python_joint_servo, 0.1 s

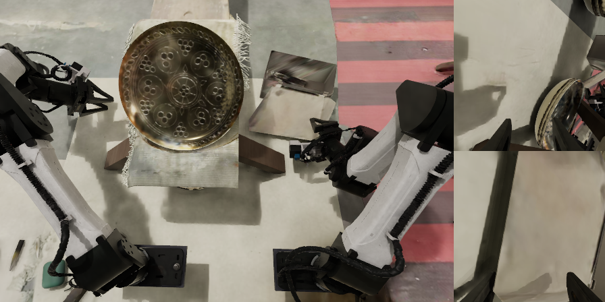R joints -22 140 32 70 -34 -111, 378 -250 48, 81 28 -52, 51 11 85, 71. L joints 36 157 128 -78 41 24, 429 378 110, 22 -66 -72, 22 -68 70, 42. Camera 58 1 699, 36 2 -93, 2 -100 -1
right.servo_j([-0.380, 2.444, 0.556, 1.217, -0.589, -1.932])
right.gripper.move(0.071)
left.servo_j([0.633, 2.742, 2.239, -1.354, 0.719, 0.425])
left.gripper.move(0.042)

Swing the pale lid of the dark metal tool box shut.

right.servo_j([-0.326, 2.419, 0.604, 1.139, -0.513, -1.876])
right.gripper.move(0.072)
